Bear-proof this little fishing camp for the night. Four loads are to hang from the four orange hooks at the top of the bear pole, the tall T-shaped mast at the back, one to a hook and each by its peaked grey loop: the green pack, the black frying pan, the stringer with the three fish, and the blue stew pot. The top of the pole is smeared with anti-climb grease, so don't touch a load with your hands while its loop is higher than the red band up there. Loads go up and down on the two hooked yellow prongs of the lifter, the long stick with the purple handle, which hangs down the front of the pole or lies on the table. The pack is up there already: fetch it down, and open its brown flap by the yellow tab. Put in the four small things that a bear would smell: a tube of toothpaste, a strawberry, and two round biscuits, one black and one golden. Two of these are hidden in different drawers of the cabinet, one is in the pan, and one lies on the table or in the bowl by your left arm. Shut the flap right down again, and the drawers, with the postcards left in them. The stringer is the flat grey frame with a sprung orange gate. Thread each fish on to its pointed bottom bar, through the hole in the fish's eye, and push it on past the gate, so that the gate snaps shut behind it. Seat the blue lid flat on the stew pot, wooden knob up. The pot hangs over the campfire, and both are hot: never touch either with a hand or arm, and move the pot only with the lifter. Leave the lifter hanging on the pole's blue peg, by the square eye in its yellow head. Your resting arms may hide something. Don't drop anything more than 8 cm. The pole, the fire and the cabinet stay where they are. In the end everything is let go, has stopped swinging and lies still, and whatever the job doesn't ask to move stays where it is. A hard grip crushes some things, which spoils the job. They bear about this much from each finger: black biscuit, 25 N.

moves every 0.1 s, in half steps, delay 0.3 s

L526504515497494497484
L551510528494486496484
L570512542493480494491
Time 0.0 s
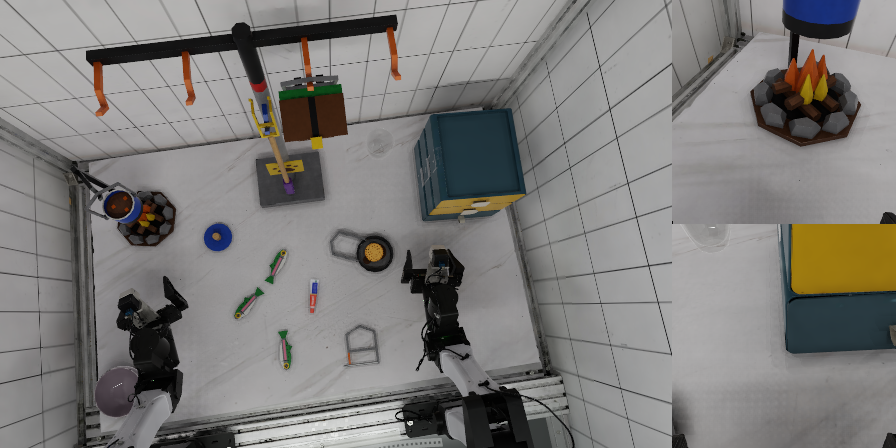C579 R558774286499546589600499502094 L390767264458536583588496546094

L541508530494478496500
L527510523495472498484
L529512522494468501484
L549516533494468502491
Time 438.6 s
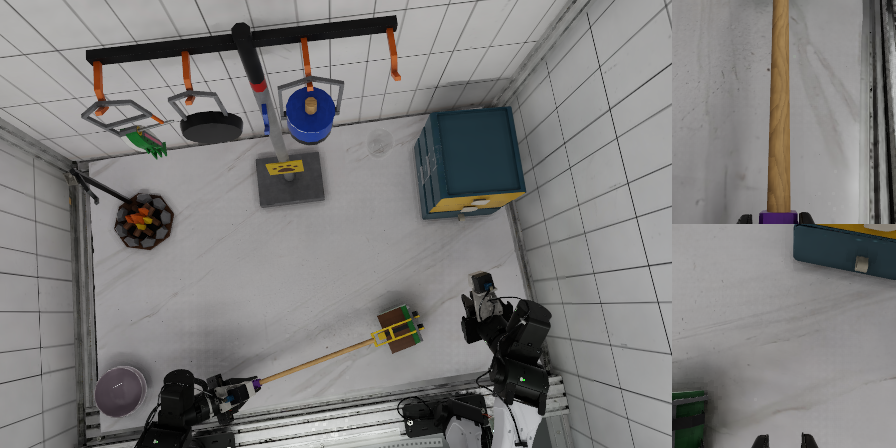C579 R572746258480578559595501531017 L457771209579555528535497407020

L506478493512510482500
L504480494510510483500
L501482491509510485500
L504486489508510488500
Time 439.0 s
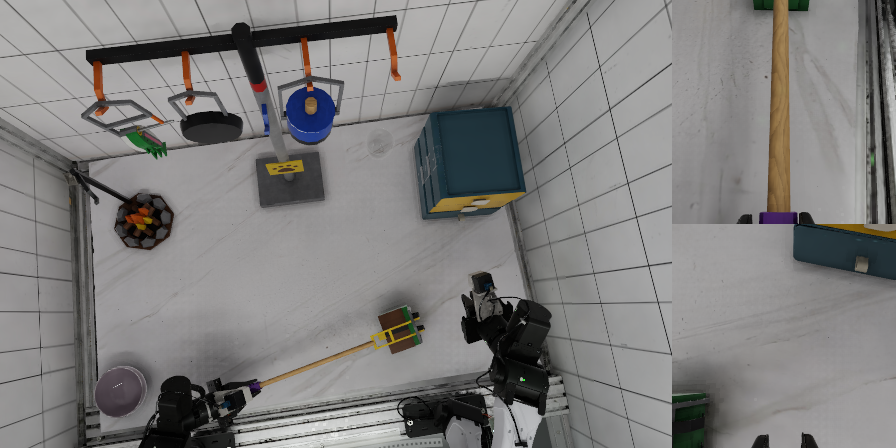C579 R572746258480578559595501531017 L457770208581550531536499407020

L506488489506510489500
L509488490504510489500
L509490490504510489500
L509488490504508489500
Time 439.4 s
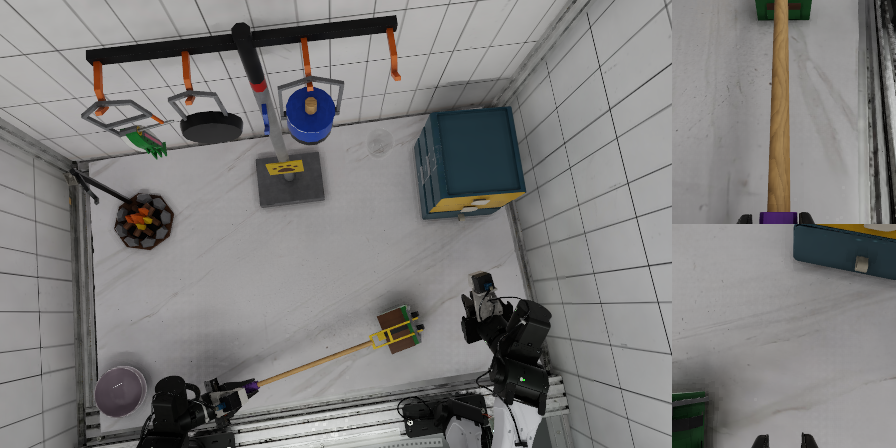C579 R572746258480578559595501531017 L456769208582547532536501407020

L509488490504508489500
L509490492502508490500
L508492492501508491500
L507492495501506493500
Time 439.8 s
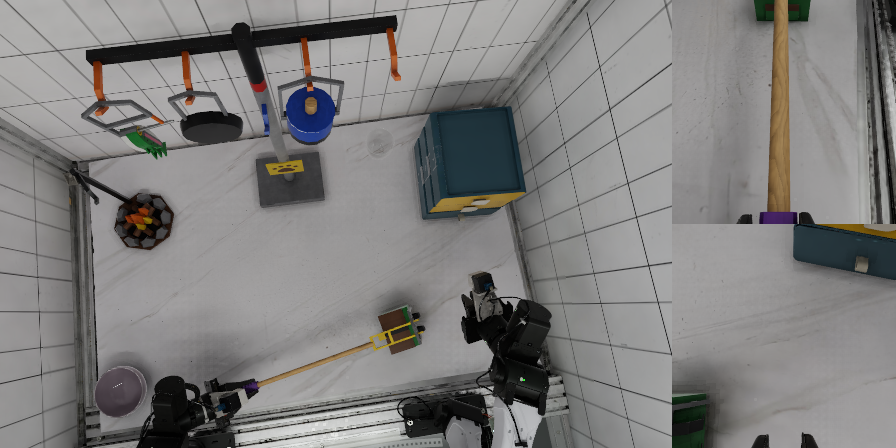C579 R572746258480578559595501531017 L456769208583546532535501406020

L504494498
hold
hold
hold
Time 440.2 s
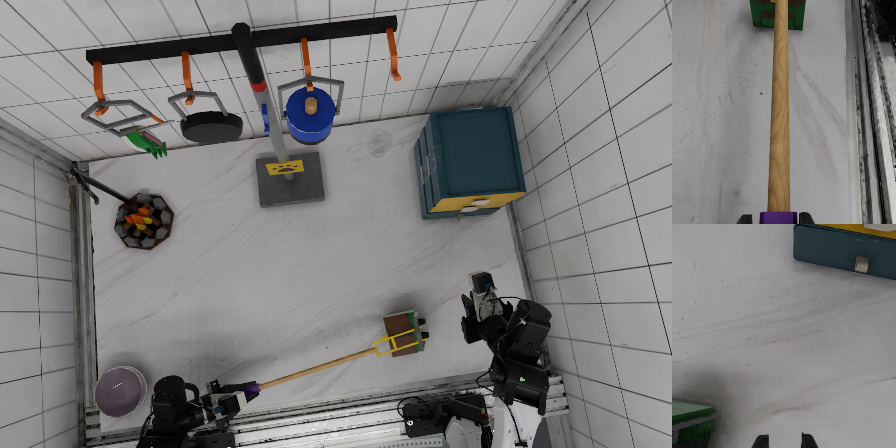C579 R572746258480578559595501531017 L457768207585543529532500405020

hold
L496502502
L491502499
L490504498500498500500
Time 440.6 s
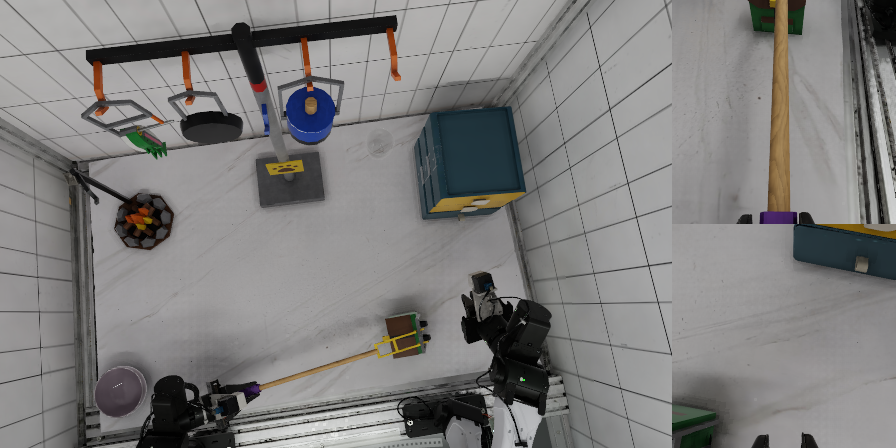C579 R572746258480578559595501531017 L458768207586542529531501405020

L489502496
L491504493500500500500
L490504491
L492504491
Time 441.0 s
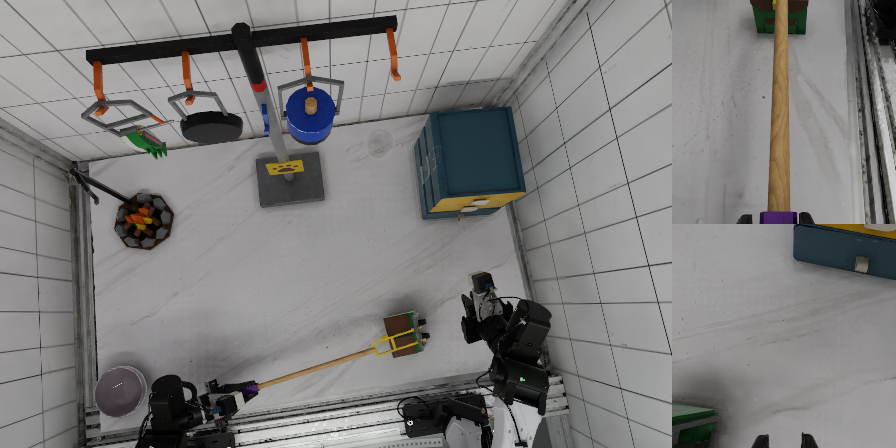C579 R572746258480578559595501531017 L456768208586541530532502405020

L492504491495500498500
L492504491
L492504491
L492502492497500499500
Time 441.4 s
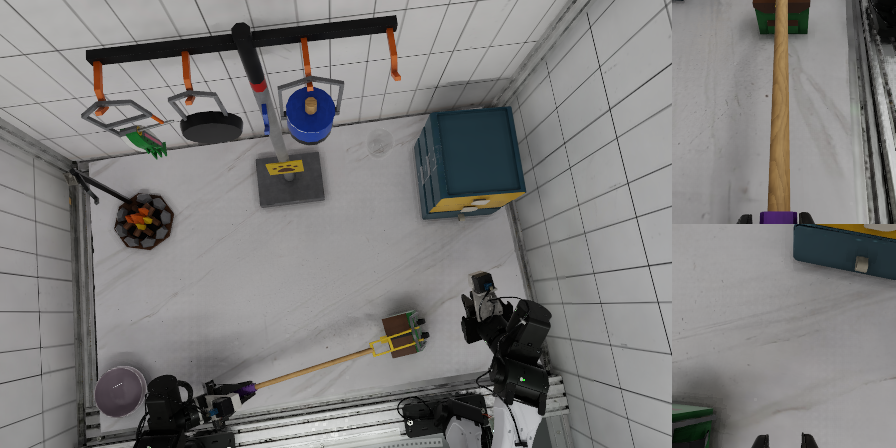C579 R572746258480578559595501531017 L455768207586540531532504405020

L494502492
L494500492
L494502492
L492502491495500498500
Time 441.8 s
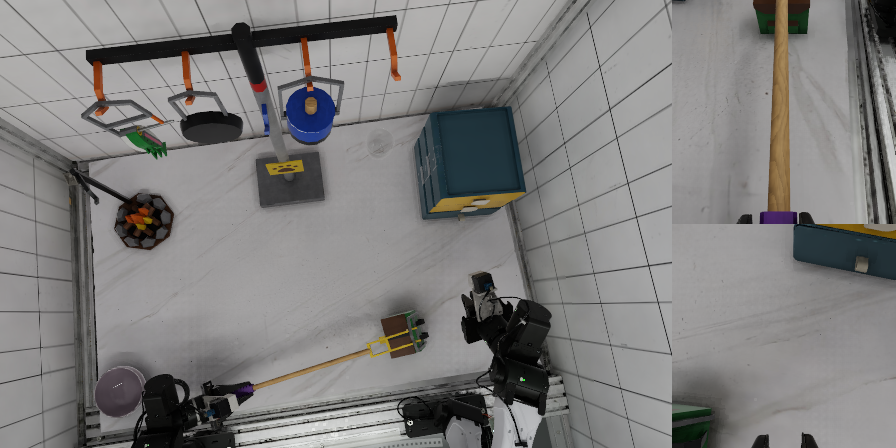C579 R572746258480578559595501531017 L454768207587539531533504406020

L492502492495500498500
L492500492495502498500
L494498492
L494496492
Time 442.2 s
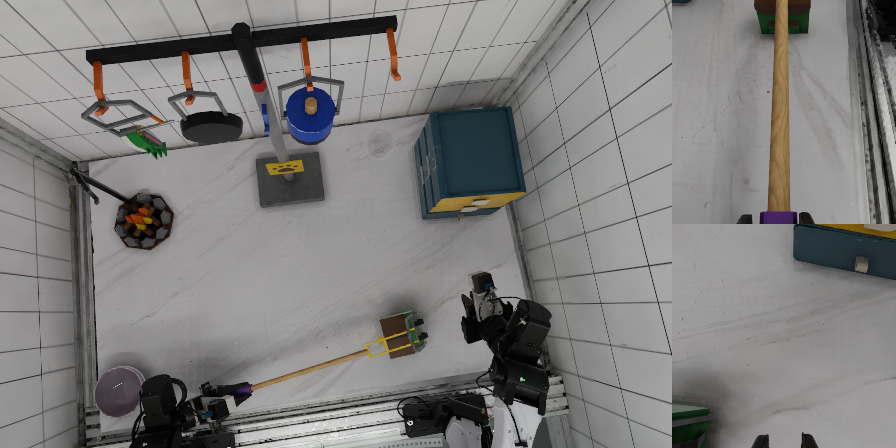C579 R572746258480578559595501531017 L453769207587538532533505406020

L494496492
L495498489
L495498489495502498500
L495498489494500496500
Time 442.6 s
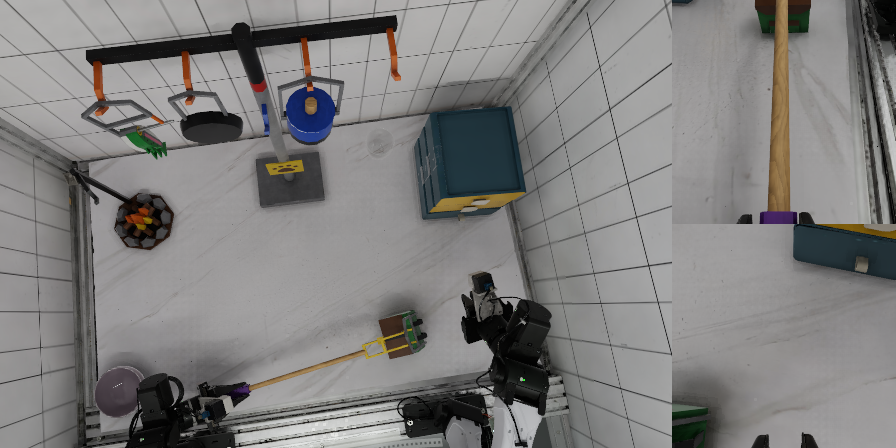C579 R572746258480578559595501531017 L451769206587538532533505406020

L495496489492500497500
L498492490493500494500
L498490490493502494500
L501486491490500491500
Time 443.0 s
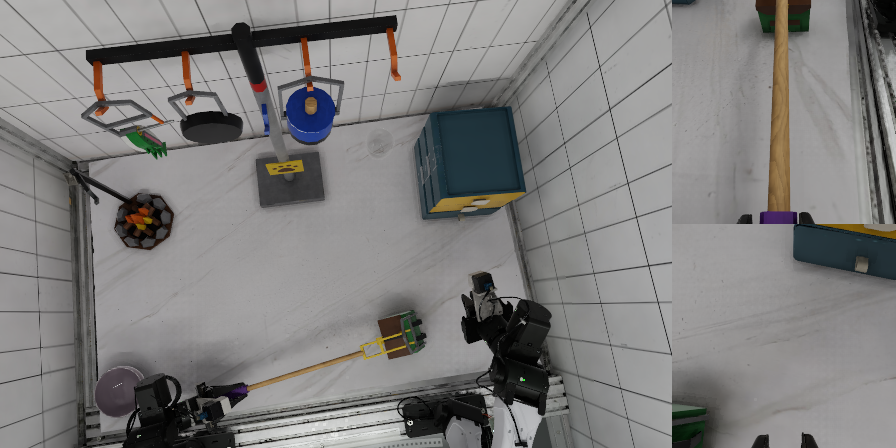C579 R572746258480578559595501531017 L450770206587537532533506406020

L501482493488498488500
L504476494489498485500
L507472495490498482500
L509470496492500482500
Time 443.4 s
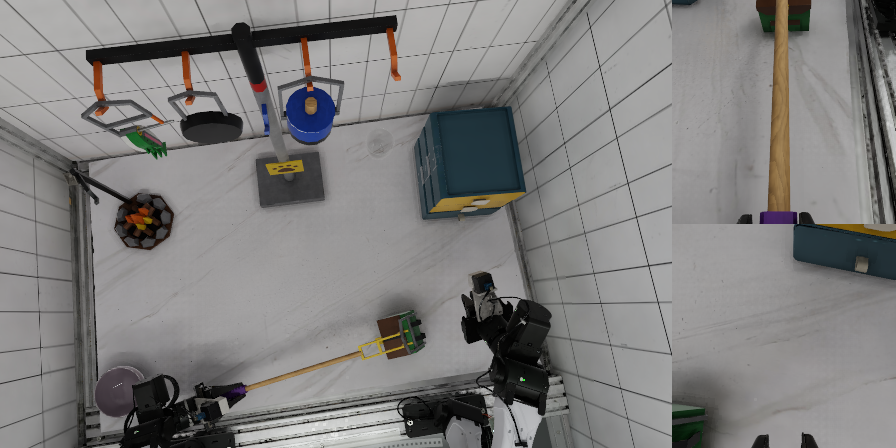C579 R572746258480578559595501531017 L449770206587536532533505406020

L511472495494500485500
L508476494493500488500
L508482492491500489500
L506484493489500490500
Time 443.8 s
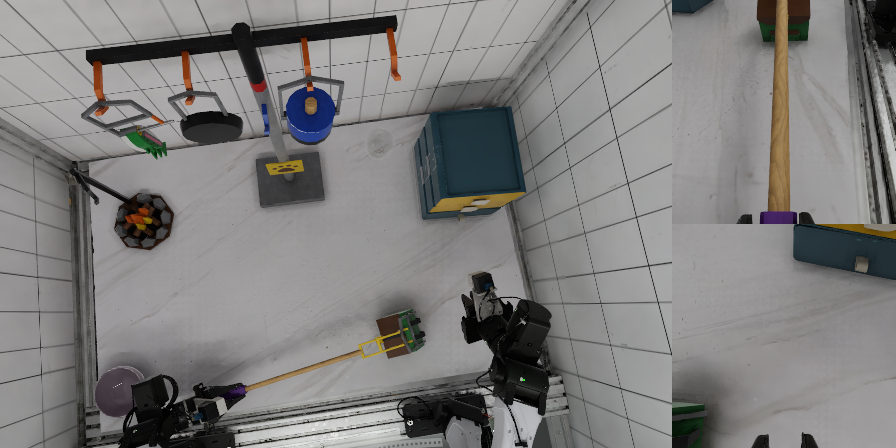C579 R572746258480578559595501531017 L450769206589533533533504406020

L506488493488500492500
L507488491488500492500
L507488491488500492500
L504488494491500493500
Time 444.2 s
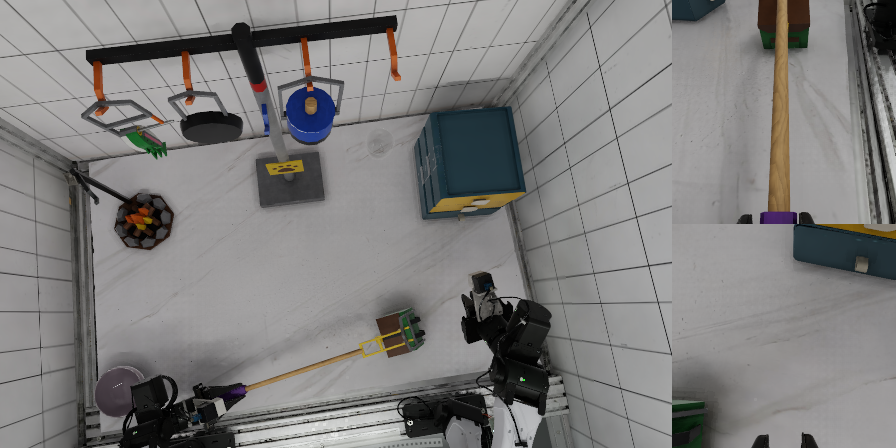C579 R572746258480578559595501531017 L450767206589531533534505406020

L505490496493500494500
L503492497496500495500
L503494497
L504496498
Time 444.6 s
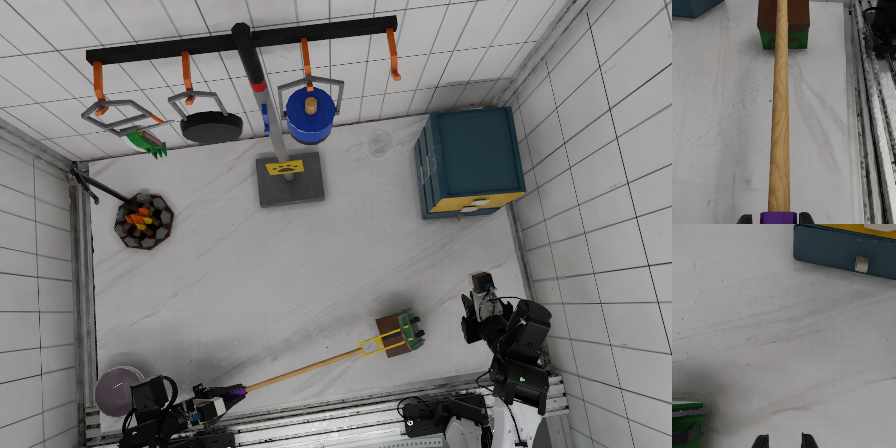C579 R572746258480578559595501531017 L450767206589531533534501406020

L502496499
L501496502
hold
hold
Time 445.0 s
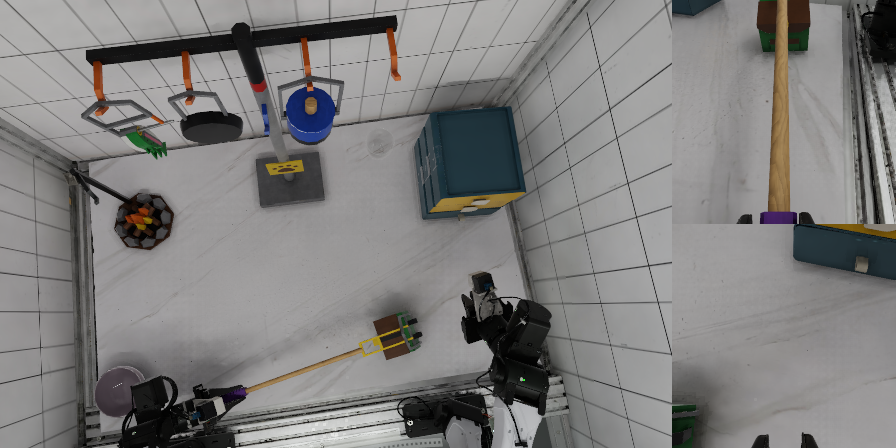C579 R572746258480578559595501531017 L450767205589531532535498406020

hold
hold
hold
hold
